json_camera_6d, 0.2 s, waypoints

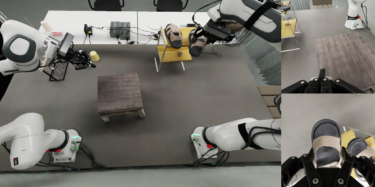R 374 -321 703, -15 36 92, -93 -38 -1, 69. L -278 -163 645, 76 32 56, -9 91 -40, 1. Camera 932, 2 -40 -92
{"right": {"position": [0.374, -0.321, 0.703], "rotation": [-0.345, 0.855, -0.387, -0.926, -0.377, -0.007], "gripper": 0.069}, "left": {"position": [-0.278, -0.163, 0.645], "rotation": [0.640, -0.251, -0.726, -0.090, 0.914, -0.395], "gripper": 0.001}}

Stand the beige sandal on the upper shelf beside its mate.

{"right": {"position": [0.380, -0.360, 0.721], "rotation": [-0.245, 0.878, -0.412, -0.957, -0.287, -0.042], "gripper": 0.044}, "left": {"position": [-0.278, -0.163, 0.646], "rotation": [0.640, -0.251, -0.726, -0.090, 0.914, -0.395], "gripper": 0.000}}
